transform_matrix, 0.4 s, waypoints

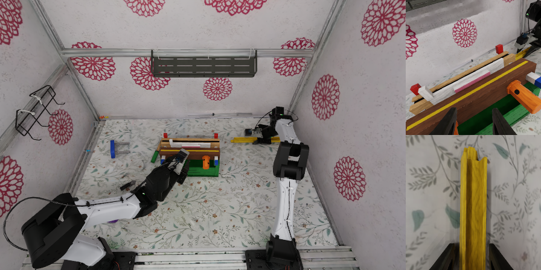R 561 -330 22, 30 43 -85, 94 1 34, 42. L 334 27 193, 89 -40 -20, -45 -85 -28, 44. Camera -117 -51 881, 64 0 -77, -1 -100 -1
right matrix: -0.158 0.940 0.302 0.561 0.902 0.013 0.432 -0.330 0.402 0.341 -0.850 0.022; gripper: 0.042
left matrix: 0.055 -0.446 0.894 0.334 -0.341 -0.850 -0.403 0.027 0.939 -0.282 -0.198 0.193; gripper: 0.044

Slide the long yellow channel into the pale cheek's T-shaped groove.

right matrix: -0.159 0.939 0.304 0.561 0.900 0.011 0.436 -0.329 0.406 0.343 -0.847 0.022; gripper: 0.037
left matrix: 0.053 -0.446 0.893 0.334 -0.338 -0.850 -0.404 0.027 0.940 -0.280 -0.196 0.193; gripper: 0.046
